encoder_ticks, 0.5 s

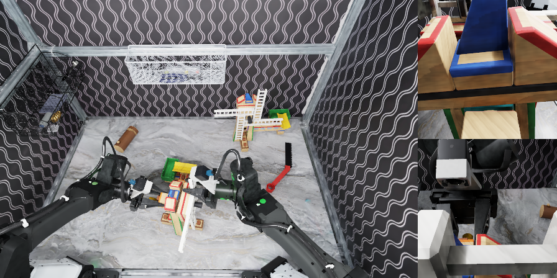R joints 31 61 43 0 -45 -19, 222 -37 275, 21 95 -22, 98 -20 8, 30. L joints -15 78 45 -17 71 55, 210 50 202, -14 -96 -26, -98 17 -10, 31. Camera -101 -108 914, 62 1 -79, 1 -100 -1
2405,2740,2540,2047,1540,1836,30,1876,2931,2561,1852,2856,2676,31

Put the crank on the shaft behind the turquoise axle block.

2417,2747,2544,2077,1543,1836,0,1863,2934,2566,1857,2866,2668,0
